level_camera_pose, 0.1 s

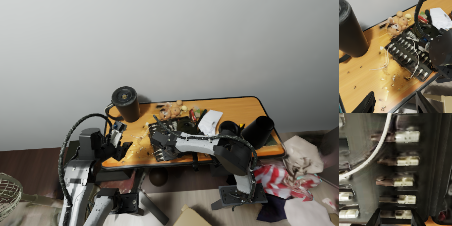R -11 902 311, -4 99 13, 97 0 26, 36. L -207 685 302, 39 65 65, 86 1 -52, 52. Camera 923, -2 84 54, 100 3 0
R497725328496599513597500526036 L448671326539565565586501448052

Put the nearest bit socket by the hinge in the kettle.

R497725328497599513597500526000 L448671326539565565586500449052
